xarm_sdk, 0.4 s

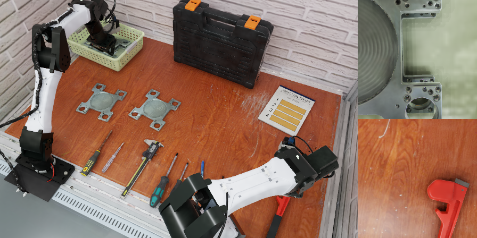R 197 -397 121, 41 8 -91, 18 -98 0, 55. L 529 392 55, 23 -2 -97, -9 -100 0, 44. Camera -236 -295 882, 55 25 -80, 42 -91 0
right.set_servo_cartesian([196.5, -396.8, 121.3, -179.9, -24.8, 10.1])
right.set_gripper_position(513)
left.set_servo_cartesian([528.6, 391.7, 55.1, 179.9, -13.5, -5.3])
left.set_gripper_position(408)

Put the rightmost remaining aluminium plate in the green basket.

right.set_servo_cartesian([196.6, -396.9, 121.4, -179.9, -24.8, 10.0])
right.set_gripper_position(519)
left.set_servo_cartesian([529.3, 392.3, 56.4, 180.1, -13.8, -5.7])
left.set_gripper_position(605)
